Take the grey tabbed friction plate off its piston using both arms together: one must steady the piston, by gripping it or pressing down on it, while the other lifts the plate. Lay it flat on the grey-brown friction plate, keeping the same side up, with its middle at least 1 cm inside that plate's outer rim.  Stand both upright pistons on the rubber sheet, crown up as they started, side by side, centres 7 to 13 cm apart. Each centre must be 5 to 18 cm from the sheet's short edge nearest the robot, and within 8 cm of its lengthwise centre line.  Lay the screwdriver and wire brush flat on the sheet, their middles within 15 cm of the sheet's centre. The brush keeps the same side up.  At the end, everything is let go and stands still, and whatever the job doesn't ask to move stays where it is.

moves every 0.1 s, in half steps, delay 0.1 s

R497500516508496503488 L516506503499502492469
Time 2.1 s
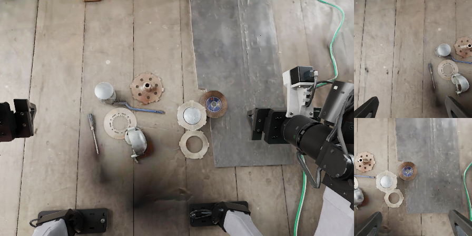C577 R571623280496588548600502503092 L431622278496588547600501506092

R493502532516490503488 L532512507497504484469
R486516547521482510493 L561526513495510467484
R481522557527476514500 L591540521492514453500
R479526557533472515500 L622556530489520437500
R477522556537468515500 L643560538490522425500
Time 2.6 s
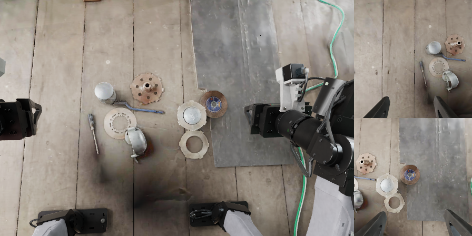C577 R571630285490586549599507509080 L439627280509590543599489502062

R473520558541468513500 L659562541489524415500
R471518562545466514500 L667560542487524411500
R465528555551460514500 L671558542487526409500
R464536549557456517500 L673554538486526407500
R459542533559452517500 L666550534483524408500
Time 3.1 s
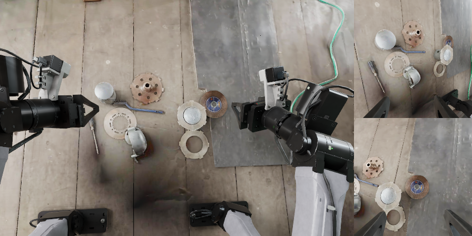C577 R567645293473577557596514526080 L467645285555580526583445493062

R456540521563450517500 L660546531483524408500
R454538502565452515500 L644538528485522416500
R453534486565454513500 L630530525486520423500
R454522476559460509500 L611516521489516433500
R456510472556464507500 L595508520493516441500
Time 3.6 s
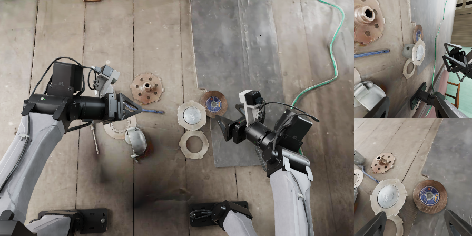C577 R561666290451560563585519548080 L493663288586550508550414498062

R458496471556466505500 L579500516494514447500
R460494469554466506500 L569500514496514454500
R461496465552468506500 L558500507495512459500
R461500459550470506500 L552498506497512466500
R467500463540476505500 L538492501500512472500
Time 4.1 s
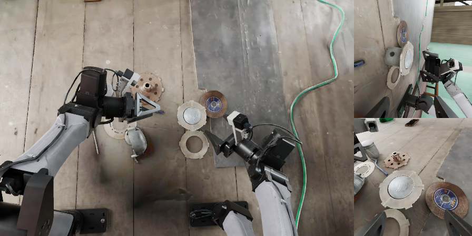C577 R554675281439544566576511564080 L507670291596528502528404503062

R476494472532482505500 L528490498502510478500
R485480489526486502500 L518486495501510484500
R488478495520488502500 L513488493501510490500
R490478497516490503500 L509492491501510492500
R490482495512492503500 L507494489500508494500
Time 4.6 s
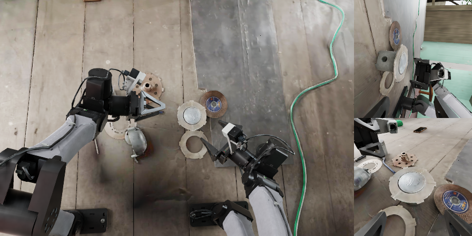C577 R552677278435536566572504569080 L510670292598521501521402502062

R490484495510492505500 L507494491500508494500
R490486495510492505500 L507494489498508494500
R492488495508494505500 L505498490498508494500
R494492496504496502500 L503498492498506496500
R496496496 L500500496
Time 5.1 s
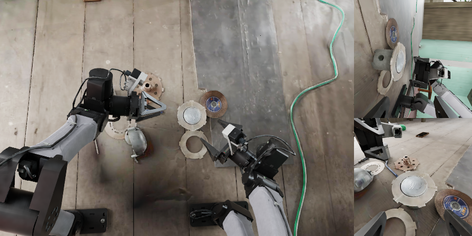C577 R551675277432533566570502571080 L511669291598518498518402501062

hold
hold
hold
hold
hold
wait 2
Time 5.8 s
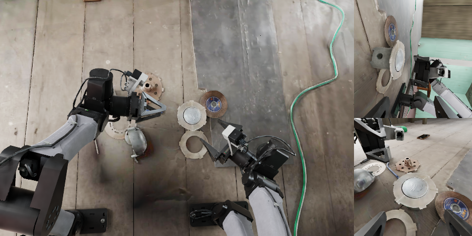C577 R551674277432531566569501572080 L511669291598517496518402502062

hold
hold
hold
hold
hold
